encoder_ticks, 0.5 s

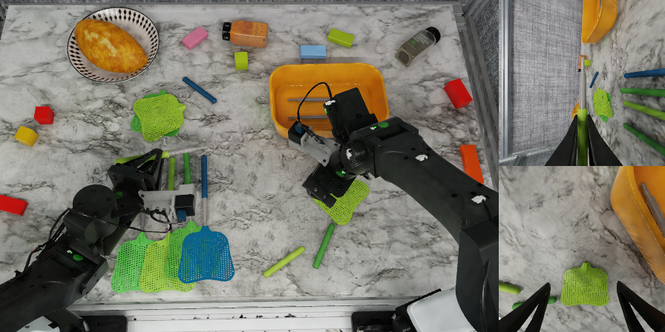R joints 20 94 58 -43 -7 -31, 290 -171 57, 13 18 -98, 79 -61 0, 91. L joints -31 67 12 39 -6 78, 299 146 136, 87 -40 -28, -32 -4 -95, 12. Camera 6 -4 850, 36 -2 -93, -2 -100 2
2281,3114,2705,1563,1966,1696,91,1701,2814,2182,2496,1983,2938,12

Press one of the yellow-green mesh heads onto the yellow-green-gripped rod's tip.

2280,3118,2689,1601,1962,1708,92,1702,2817,2179,2514,1990,2937,0
